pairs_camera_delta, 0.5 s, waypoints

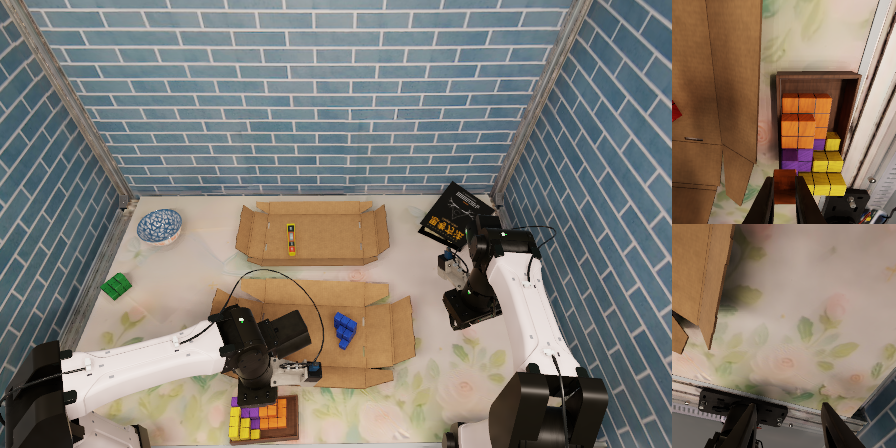R 257 193 784, -1 65 76, 94 -26 24, 44. L -140 321 762, 0 64 77, 10 77 -63, 16. Camera 895, 0 -64 -77

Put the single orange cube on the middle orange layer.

R: position x=+0 y=-1 z=+0 rotation rx=+0.1 ry=-0.6 rz=-0.5 grip=-1 | L: position x=+1 y=+15 z=+10 rotation rx=-0.5 ry=+0.2 rz=-0.1 grip=-6
